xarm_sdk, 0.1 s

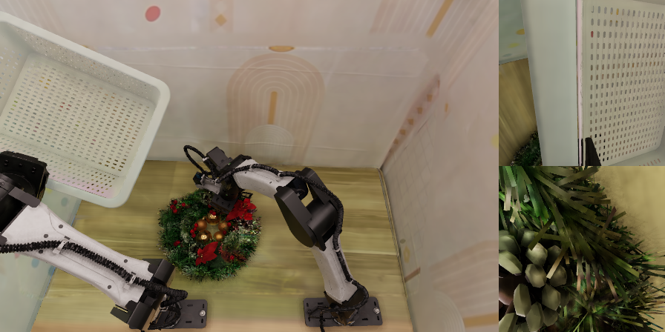R 324 94 28, 10 24 -97, 91 -41 -1, 58. L 195 405 438, 81 21 -55, 59 -42 69, 2. Camera -122 9 909, 55 0 -83, -1 -100 -1
right.set_servo_cartesian([324.4, 93.9, 28.3, -179.6, -14.8, 65.4])
right.set_gripper_position(528)
left.set_servo_cartesian([195.1, 405.4, 438.4, 128.6, -27.5, 84.5])
left.set_gripper_position(22)

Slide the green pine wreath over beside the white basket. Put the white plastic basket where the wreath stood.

right.set_servo_cartesian([327.4, 129.3, 29.3, -178.6, -15.9, 47.6])
right.set_gripper_position(375)
left.set_servo_cartesian([195.3, 405.1, 438.6, 128.5, -27.5, 84.4])
left.set_gripper_position(0)
